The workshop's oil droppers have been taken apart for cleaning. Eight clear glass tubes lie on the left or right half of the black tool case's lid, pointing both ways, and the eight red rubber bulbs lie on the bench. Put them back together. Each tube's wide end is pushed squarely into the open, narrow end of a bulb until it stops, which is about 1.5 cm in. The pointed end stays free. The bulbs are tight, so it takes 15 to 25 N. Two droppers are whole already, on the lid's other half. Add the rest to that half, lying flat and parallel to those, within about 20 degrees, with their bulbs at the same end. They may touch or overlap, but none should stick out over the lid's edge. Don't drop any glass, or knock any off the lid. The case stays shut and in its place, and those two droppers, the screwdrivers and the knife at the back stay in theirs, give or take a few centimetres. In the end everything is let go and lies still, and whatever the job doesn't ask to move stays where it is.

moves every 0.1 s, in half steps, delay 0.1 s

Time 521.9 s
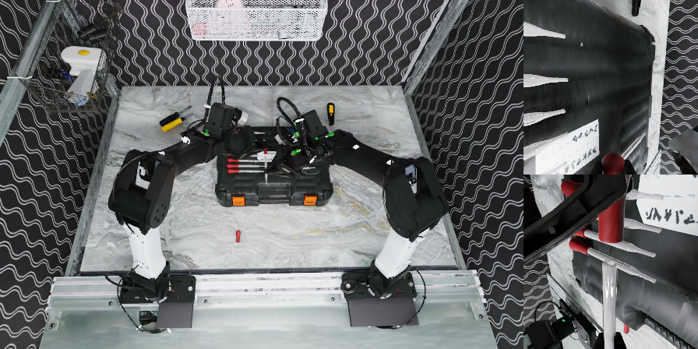C562 R508705362424565496565576500005 L509705386578555529557418502010

R501504497
R501504497
R501504497
R502504499
R501504497
R501504497
R501504497
R501504497
R501504502
R500504504
R499504507
R499504512
R500504513
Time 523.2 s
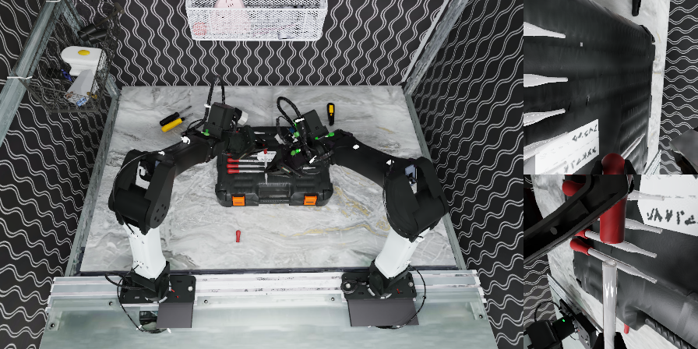C562 R508704362424565496565576500005 L509705386578556528557418503010

R500508513
R502514508
R501518506495498498496
R500520504494498496496
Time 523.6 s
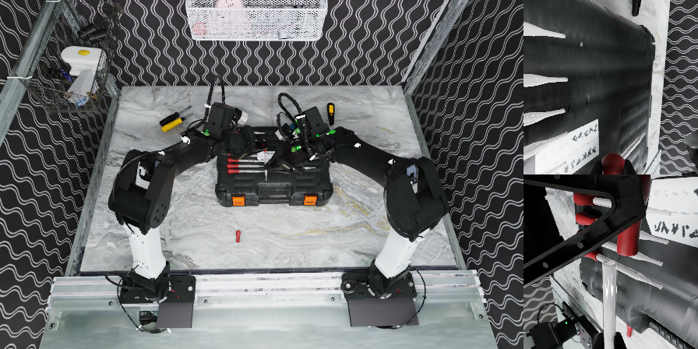C562 R508702364423564498564577501005 L509705386578556528557418503010

R499522503494498496496
R500520500494498496496
R499522498494498496496
R499522498494500496496
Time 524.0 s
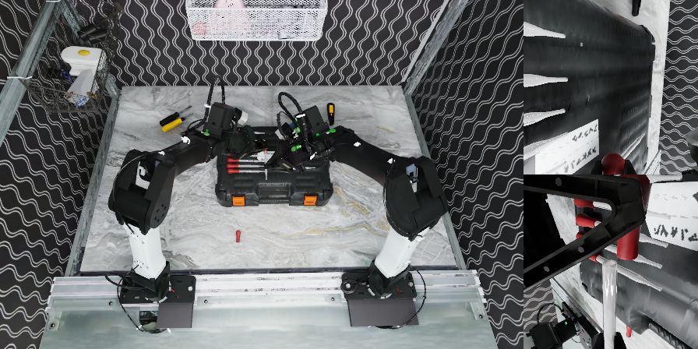C562 R508702365423564498564577502005 L509705386578556529557418503010

R499518498495500498496
R499510498
R499504498
hold
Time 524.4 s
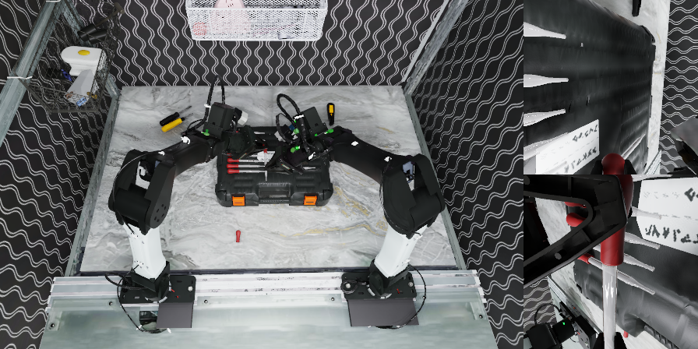C562 R508705365424565497565576500005 L509706386578556529557418503010

hold
R501502502
R502502504
R500502504
R501500506
R500496509
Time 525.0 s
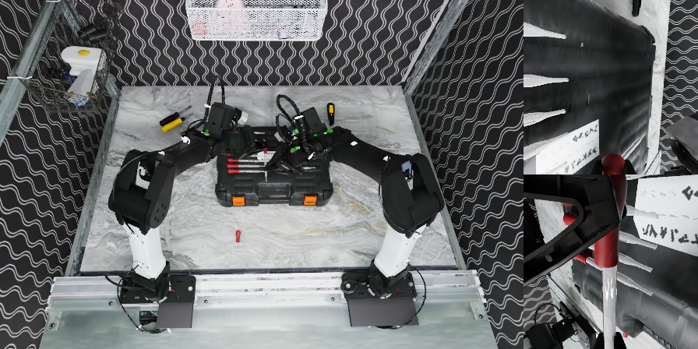C562 R508705365424565496565576500005 L509706386578556529557418503010

R501494511
R500494509
R501496506
R502496504
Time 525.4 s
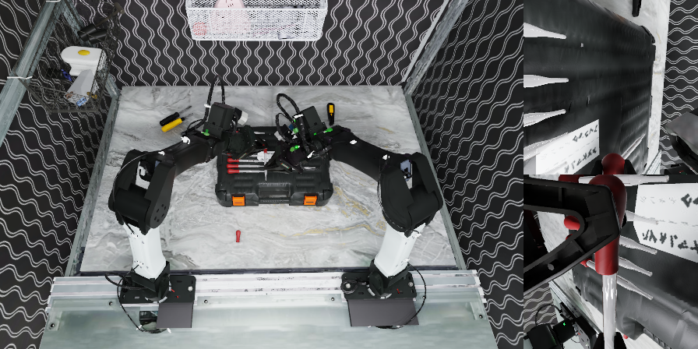C562 R508705366424565496565576499005 L509706386578556529557418503010

R502496504
R502496504
R502496504
R500496504
R499498503
hold
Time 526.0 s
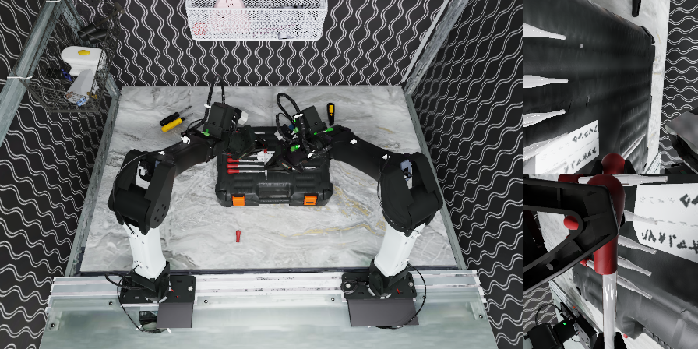C562 R508705366424565496565576499005 L509705386578556529557418503010

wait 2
R500498504
R501498506
R500496509
R500494509
R500494509
R501494506
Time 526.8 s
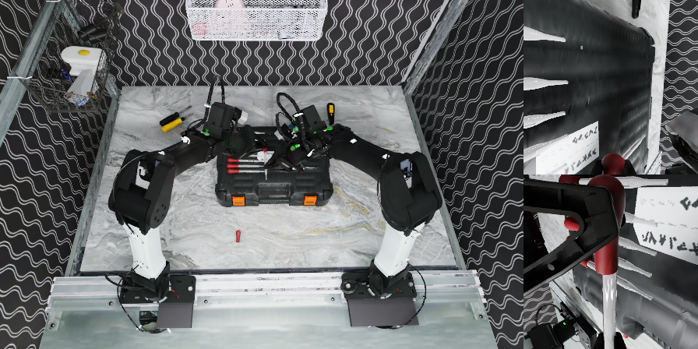C562 R508705366424565495565576499005 L509705387578556529558418502010

R501494506 L500502496
R501494506 L500502496
R501494506 L500502496
R501494506 L500502496
R500494504 L500502496
R500496504 L500502496
R500496504 L500504496
R500496504 L500504496
R500496504 L500504496
R500496504 L500504496
R500496504 L500504496
R500498504 L500502496
R500498504 L500504496
L500502496
L500502496
L500502496
L500504496
R498500510 L498502492
R499500516 L499502489
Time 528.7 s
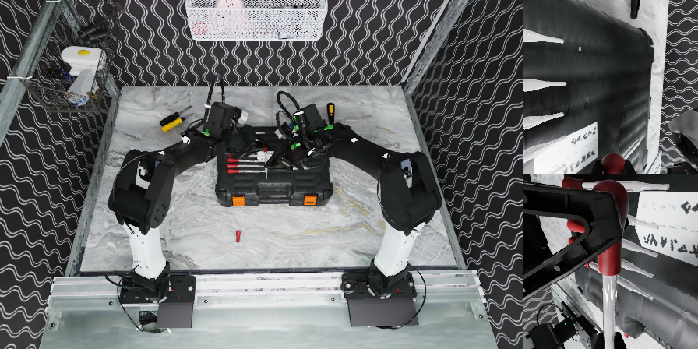C562 R508704366424565495565576499005 L509705387578555530557418502010

R500500518 L500504487496502500491
R499500522504500500496 L500504482
R501500526506502499496 L503502479494502501491
R500500529508502498496 L504502476493502499491
